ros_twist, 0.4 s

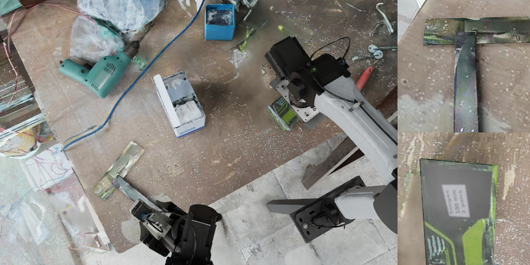R 273 -250 122, 2 -25 -97, -99 -15 2, 92. L 208 184 80, 68 29 -67, 39 -92 -1, 59. Camera 179 76 986, 16 -9 -98, -48 -88 0

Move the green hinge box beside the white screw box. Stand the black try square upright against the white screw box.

right_twist: {linear: {x: 0.004, y: -0.008, z: -0.028}, angular: {x: 0.00, y: 0.00, z: 0.00}}
right_gripper: {position: 0.092}
left_twist: {linear: {x: 0.003, y: 0.001, z: -0.024}, angular: {x: 0.03, y: -0.06, z: 0.00}}
left_gripper: {position: 0.058}
